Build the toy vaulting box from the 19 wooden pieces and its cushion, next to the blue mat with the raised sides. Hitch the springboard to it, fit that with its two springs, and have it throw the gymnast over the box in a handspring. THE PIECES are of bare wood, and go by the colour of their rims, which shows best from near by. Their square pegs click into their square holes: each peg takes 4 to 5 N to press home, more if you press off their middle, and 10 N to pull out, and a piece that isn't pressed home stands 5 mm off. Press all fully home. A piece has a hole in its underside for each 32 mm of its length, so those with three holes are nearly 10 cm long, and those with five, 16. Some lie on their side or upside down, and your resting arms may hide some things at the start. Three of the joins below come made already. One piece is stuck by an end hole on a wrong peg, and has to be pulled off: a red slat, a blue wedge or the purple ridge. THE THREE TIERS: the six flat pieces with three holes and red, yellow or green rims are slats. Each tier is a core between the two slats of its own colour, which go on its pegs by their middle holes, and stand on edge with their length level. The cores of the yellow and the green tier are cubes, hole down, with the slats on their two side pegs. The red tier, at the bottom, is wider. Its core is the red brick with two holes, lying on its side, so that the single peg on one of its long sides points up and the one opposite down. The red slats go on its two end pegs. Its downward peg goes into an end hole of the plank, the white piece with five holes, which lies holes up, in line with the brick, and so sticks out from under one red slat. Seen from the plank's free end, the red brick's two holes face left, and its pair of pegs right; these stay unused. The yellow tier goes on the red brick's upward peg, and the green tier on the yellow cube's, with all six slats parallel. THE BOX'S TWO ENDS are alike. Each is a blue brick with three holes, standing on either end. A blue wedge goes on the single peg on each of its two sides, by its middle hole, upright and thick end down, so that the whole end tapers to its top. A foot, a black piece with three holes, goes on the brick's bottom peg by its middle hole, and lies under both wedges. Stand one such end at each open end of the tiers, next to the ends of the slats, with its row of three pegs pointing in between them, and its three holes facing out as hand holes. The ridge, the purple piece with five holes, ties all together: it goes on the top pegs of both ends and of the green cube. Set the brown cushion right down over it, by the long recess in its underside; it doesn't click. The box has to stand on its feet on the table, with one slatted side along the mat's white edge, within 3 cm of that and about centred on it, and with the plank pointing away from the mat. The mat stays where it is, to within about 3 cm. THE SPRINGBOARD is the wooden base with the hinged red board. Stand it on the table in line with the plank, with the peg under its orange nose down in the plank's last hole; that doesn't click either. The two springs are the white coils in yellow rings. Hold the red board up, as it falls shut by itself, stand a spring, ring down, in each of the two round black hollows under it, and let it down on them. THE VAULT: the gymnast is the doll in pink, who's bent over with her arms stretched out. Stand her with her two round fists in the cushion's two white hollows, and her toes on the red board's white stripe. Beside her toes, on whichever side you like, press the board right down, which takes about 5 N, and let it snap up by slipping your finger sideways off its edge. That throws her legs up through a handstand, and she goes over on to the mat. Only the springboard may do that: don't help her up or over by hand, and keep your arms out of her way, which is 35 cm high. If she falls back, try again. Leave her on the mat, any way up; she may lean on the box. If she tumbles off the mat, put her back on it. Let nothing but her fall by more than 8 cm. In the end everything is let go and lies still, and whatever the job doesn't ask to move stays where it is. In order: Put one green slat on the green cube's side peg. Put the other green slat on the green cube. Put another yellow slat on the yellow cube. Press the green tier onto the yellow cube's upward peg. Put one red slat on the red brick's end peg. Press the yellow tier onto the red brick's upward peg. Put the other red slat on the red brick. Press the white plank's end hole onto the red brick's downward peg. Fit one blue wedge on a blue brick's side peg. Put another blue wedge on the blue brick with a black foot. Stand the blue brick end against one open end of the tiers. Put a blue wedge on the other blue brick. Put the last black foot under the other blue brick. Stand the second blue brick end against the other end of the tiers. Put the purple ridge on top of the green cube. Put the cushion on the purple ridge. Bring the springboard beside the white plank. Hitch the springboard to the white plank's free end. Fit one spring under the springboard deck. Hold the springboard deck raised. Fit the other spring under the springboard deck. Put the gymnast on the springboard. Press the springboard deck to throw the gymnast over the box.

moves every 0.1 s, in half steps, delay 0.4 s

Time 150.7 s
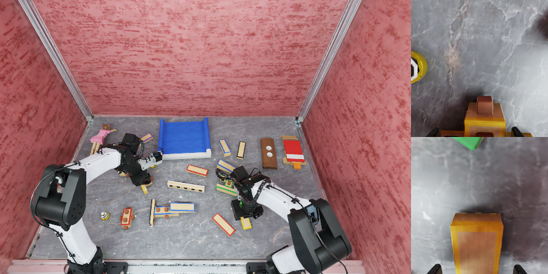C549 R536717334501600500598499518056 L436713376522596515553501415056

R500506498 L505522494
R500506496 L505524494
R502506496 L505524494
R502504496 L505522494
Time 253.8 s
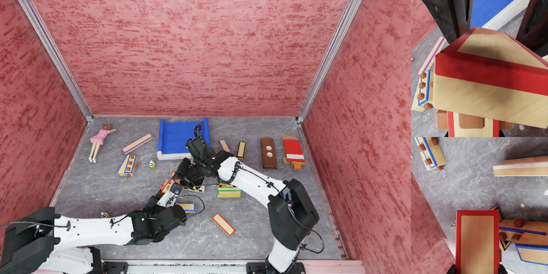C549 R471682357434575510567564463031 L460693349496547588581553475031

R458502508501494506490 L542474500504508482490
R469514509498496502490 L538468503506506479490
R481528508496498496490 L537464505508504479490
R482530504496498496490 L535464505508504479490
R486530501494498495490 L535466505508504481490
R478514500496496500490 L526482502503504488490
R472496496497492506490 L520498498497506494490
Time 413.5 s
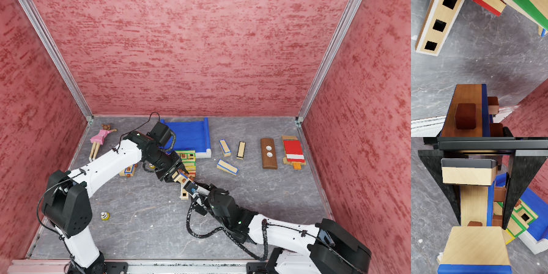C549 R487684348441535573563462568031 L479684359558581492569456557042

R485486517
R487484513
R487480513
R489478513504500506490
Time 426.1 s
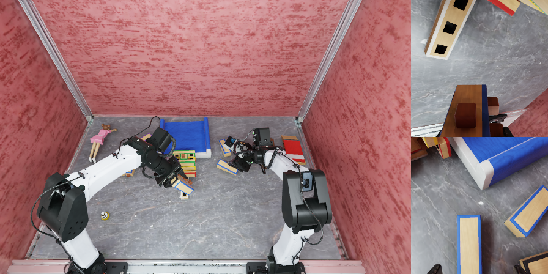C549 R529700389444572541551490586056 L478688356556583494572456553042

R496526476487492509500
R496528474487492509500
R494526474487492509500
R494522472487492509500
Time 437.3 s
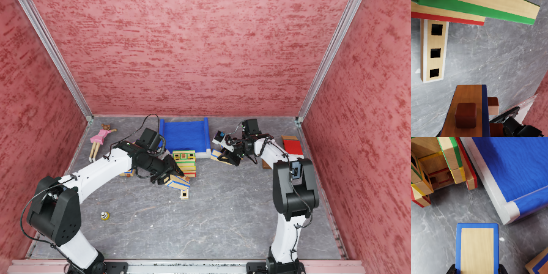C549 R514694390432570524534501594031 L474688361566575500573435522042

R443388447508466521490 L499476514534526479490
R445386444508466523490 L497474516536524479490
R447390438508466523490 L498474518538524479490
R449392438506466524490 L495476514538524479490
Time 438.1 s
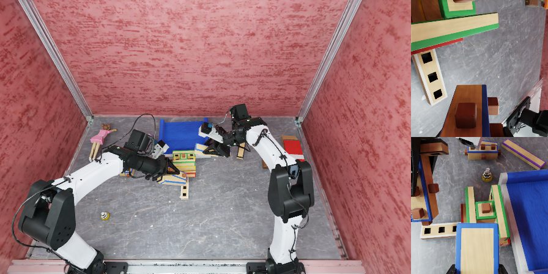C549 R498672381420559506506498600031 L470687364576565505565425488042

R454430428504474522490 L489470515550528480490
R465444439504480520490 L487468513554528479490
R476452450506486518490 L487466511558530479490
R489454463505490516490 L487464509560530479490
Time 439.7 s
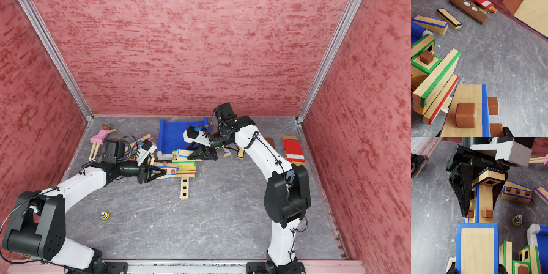C549 R485663369414550490485495599031 L461682368591538518532465412042

R500454482505496510490 L556460495561518489490
R501462486505498508490 L550462498555514489490
R499476494504498506490 L539464505545506490490
R500490498 L529470510537502491490
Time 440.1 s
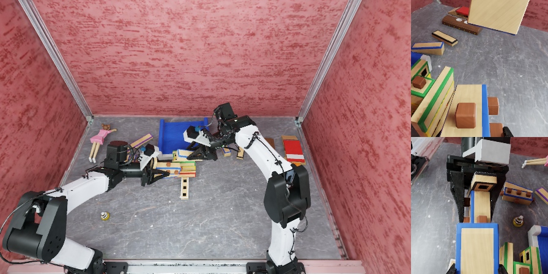C549 R485662368413549489485495599031 L466681366593532517522488403042

L523476510529500491490
L521478510526500494490
L519482510522500494490
L517484509518500494490
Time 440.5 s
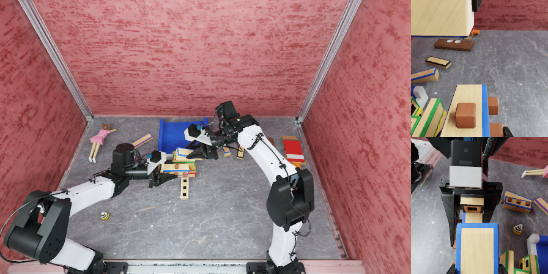C549 R485657366412546489484493598031 L474678364596525516514506401042

L517486509518498494490
L515490509516498495490
L511492509512498495490
L505494514510498495490
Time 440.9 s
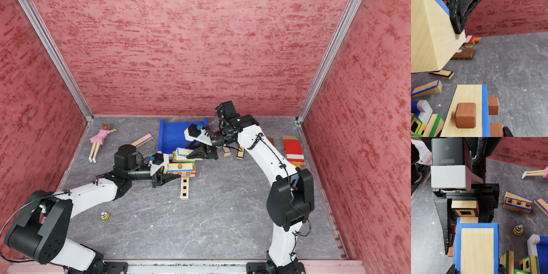C549 R485657366412546489483493598031 L477675363596522516513514402042

L503496514508498497490
L503498514506498497490
L503500514504498498490
L503500514
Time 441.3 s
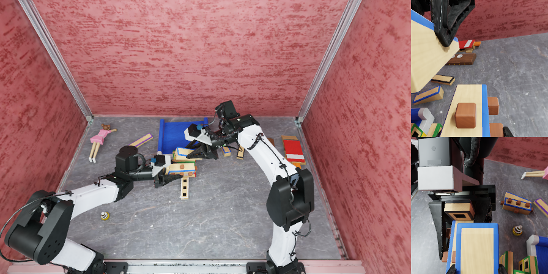C549 R485657366412546489483492598031 L478674363597520516513518402042

L503500514504498498490
L503498514504498498490
L503498514506498497490
L501498512
L501496510
L501498510
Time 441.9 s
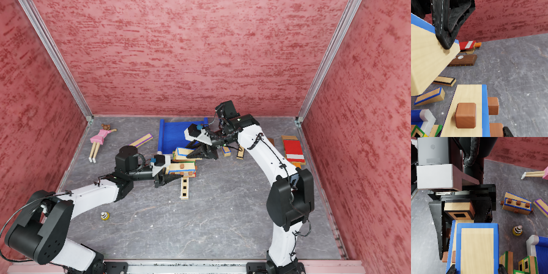C549 R485657366412546489483492598031 L478674363597520516513519403042

L501498510
L501498510
L501500510
L501498510
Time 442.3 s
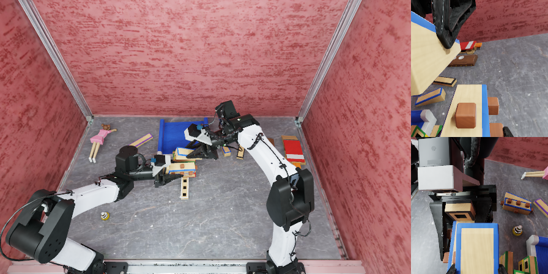C549 R485657366412546489483492598031 L478674363597519517513519403042

L501500510
L501500510
L501500510
L501500510
L501500510
L501500508
L501496506
L500496504
L500496502
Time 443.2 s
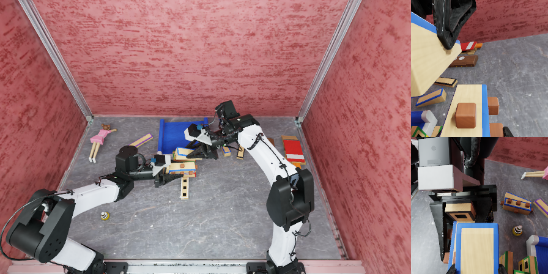C549 R485657366412546489483492598031 L478674363597519517513520403042

hold
hold
hold
R498502498
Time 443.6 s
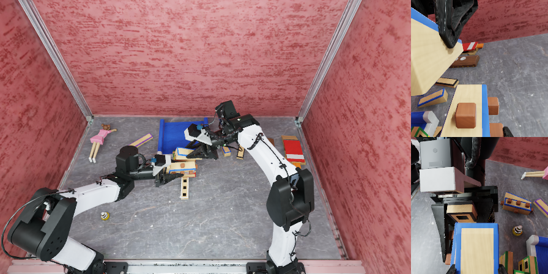C549 R485657366412546489483492598031 L479674364597518517513521403042

R496502494
R491506489
R489508483498500502490
R486512477
R488506477
R490494479
R493490485504502504490
R495494486
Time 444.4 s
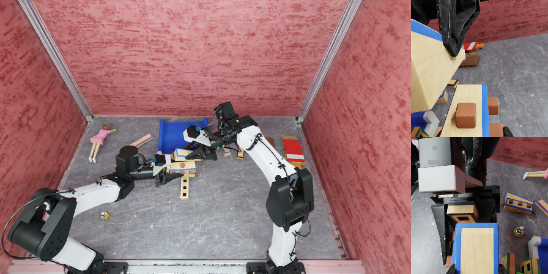C549 R483659365412546487483495598031 L479674364597518517513521403042

R495498490
R497500492
R499496492
R499494494
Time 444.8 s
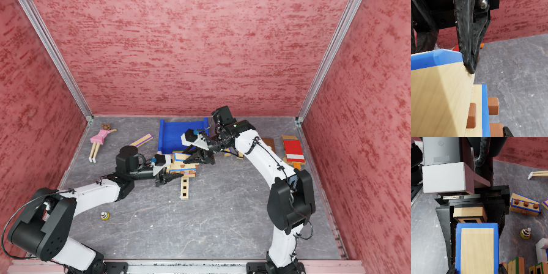C549 R482660363412545487483495598031 L479674364597518517513521403042

R499494492
R501494492
R501494492
R501494492
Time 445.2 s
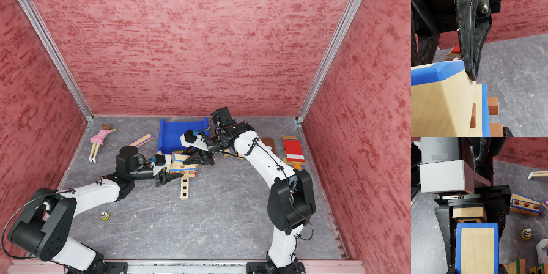C549 R482661363412545487483495598031 L479674364597518517513521403042

R501494492
R501494492
R501494490
R501494492
R501494492
R499494494
R499494494
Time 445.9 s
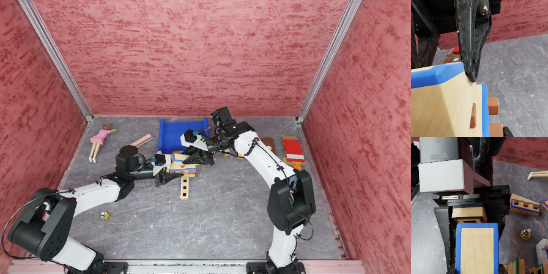C549 R482661363411545487483495598031 L479674364597518517513521403042

R499494494
R502494496
R502494496
R502494496
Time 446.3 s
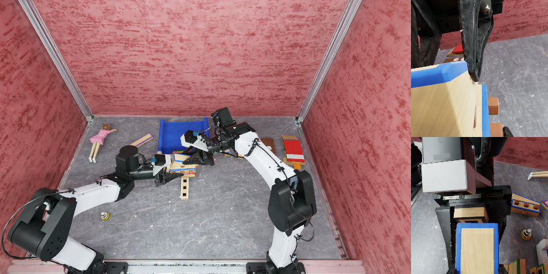C549 R481661362411544487483495598031 L479674364597518517513521403042

R502494496
R502494496
R502496496
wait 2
R500504500
R500506500
R500504500
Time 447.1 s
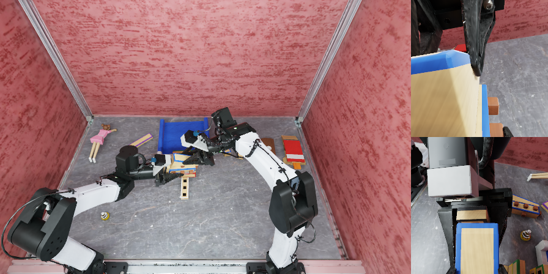C549 R482659362411544488483494598031 L479674364597518517513521403042

hold
hold
hold
R498508502
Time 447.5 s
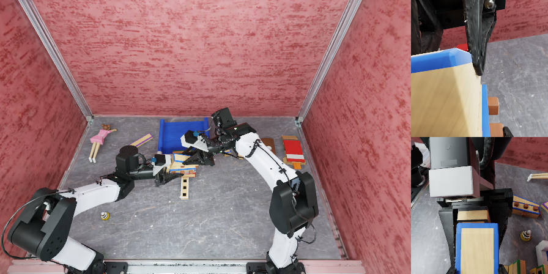C549 R482660361411544487483494598031 L479674364597518517513521403042

R496514504502500496490
R497520506 L502496500
R497526508501502494490 L502494498502500498490
R501534512501504490490 L504484498506502496490
R501542512499504488490 L506474497510504495490
R503536512499504490490 L504474498512504495490
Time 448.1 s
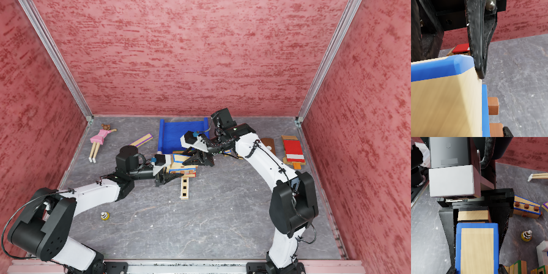C549 R481660361411544487483494598031 L479674364597518517513521403042

R501532512497502492490 L504476496510504495490
R496530502495500492490 L504478498510502495490
R494528495494500495490 L502476502512500495490
R489528487492498495490 L502476504512500495490
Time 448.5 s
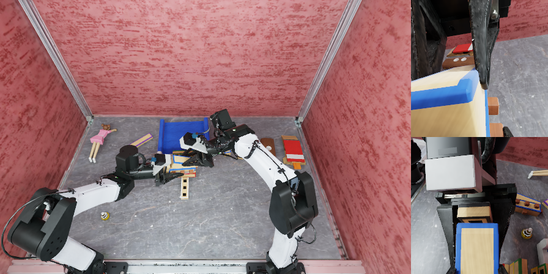C549 R481662361412546488483493598031 L479674364597518517514521403042

R486526481490496495490 L503474508512498495490
R488526481490496495490 L503472506514498495490
R488524479488496495490 L503472508514498495490
R490522477486496495490 L501472512514496495490
R490520473486496495490 L499470514516494495490
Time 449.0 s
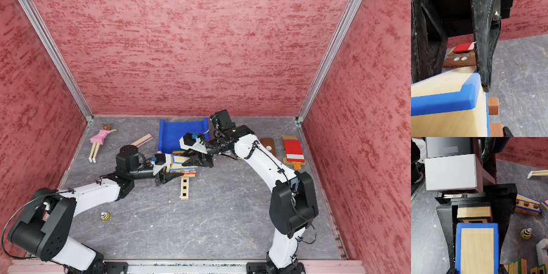C549 R480662361412545488483493598031 L479674364597519518514520403042

R487518467486494497490 L499470516516494495490
R485518463484494497490 L500470518516492495490
R482518459482492498490 L500470520516492495490
R482518459482492496490 L500468518516492495490
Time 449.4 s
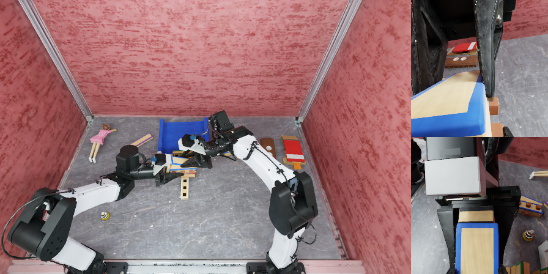C549 R480663361412546488483493598031 L479674364597519517514520403042

R482518459482490496490 L500468518516494495490
R484518459482490496490 L500468518516494495490
R484518459482490498490 L501468516516494495490
R484518459482490498490 L501468516516494495490
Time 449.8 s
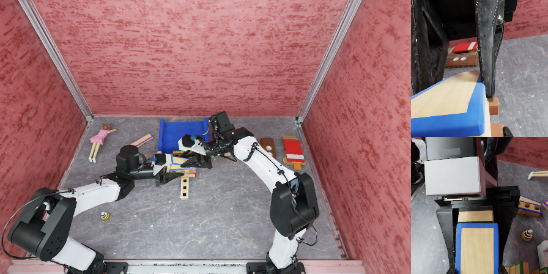C549 R480663361412545489484493598031 L479674364597519517514520403042

R482518459482490498490 L500468518516494495490
R484518459482490496490 L500468518516494495490
R484518459482490496490 L502468518516494495490
R484518459482490498490 L502468518516494495490
R484518459482490496490 L502468518516494495490
R482518459486490495490 L502468518516494495490
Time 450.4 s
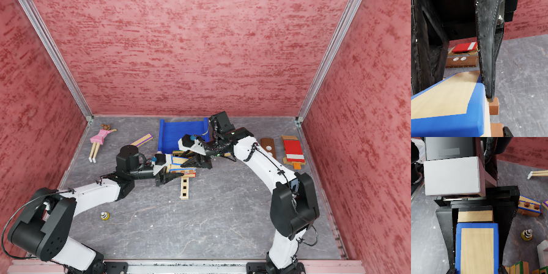C549 R480663361412545489484492598031 L479674364597519517514520403042

R482518457489492491490 L500468518516494495490
R482520455491492491490 L502468518516494495490
R482520455493494489490 L502468518516494495490
R482520455493492491490 L501468516516494495490
R482520457493494489490 L502468518516494495490
R482520457495492490490 L501468516516494495490
R482520457495492490490 L500470518516494495490
R484520457495492490490 L501470516516494495490
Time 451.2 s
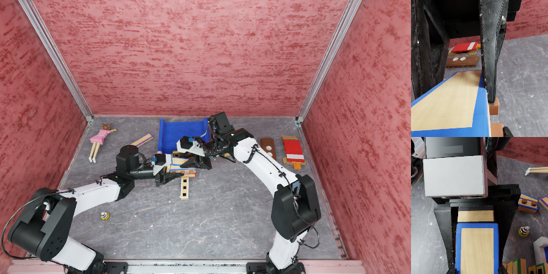C549 R479663360413550493486488598031 L479674364597519517513520403042

R484522457495494490490 L501470516516494495490
R485524463495494490490 L501468514516496495490
R487526467493494491490 L503468512516496495490
R489528471491494491490 L503466508518498494490
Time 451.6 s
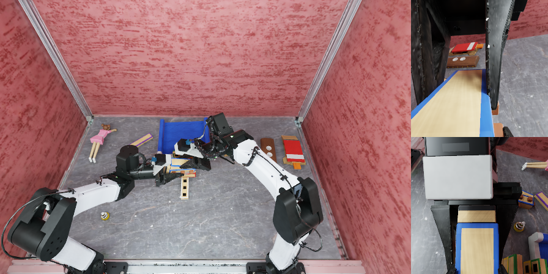C549 R479664360416554498487483598031 L479674364597519517513520403042

R490530477493496489490 L504466506517500492490
R499546490491500487490 L506456499521504490490
R506558501491502485490 L508448495523506490490
R509564507489502485490 L507444493525508488490
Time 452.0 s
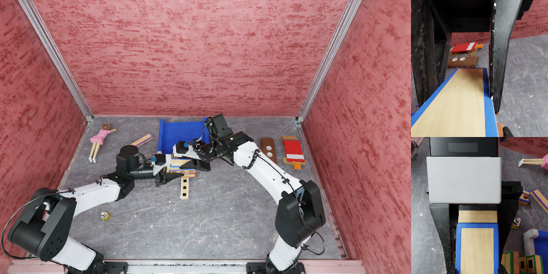C549 R479664360417556502488480597031 L479674364597518517513520403042

R510574505489502483490 L509432491531510485490
R514582503490500483490 L511422489535512485490
R516588503490500481490 L511414487539512483490
R518588502488500481490 L513412487539512483490
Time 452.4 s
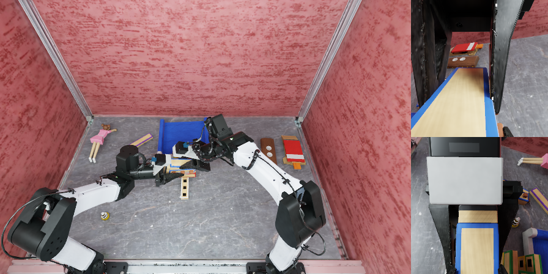C549 R479664360417556502488479597031 L479674364597518517513520403042

R518584504478508480490 L513412487539512483490
R516582505470514478490 L513412487539514483490
R518584502478516472490 L513412487539514483490
R516584499489516465490 L511412487537512483490
R516582503487506463490 L511412487537512483490
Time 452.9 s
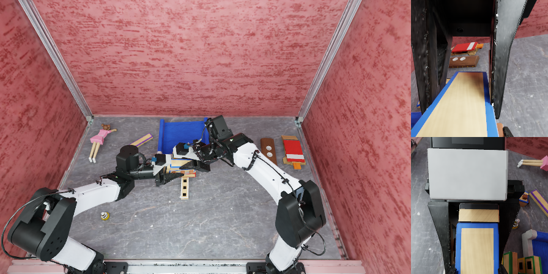C549 R479665360416555502487478597031 L479674364597519517513520403042

R514578505483498463490 L511414487537512483490
R516580505481500469490 L511414489537512483490
R518588500484506475490 L511420487537512485490
R520590498484508477490 L513422483537512485490
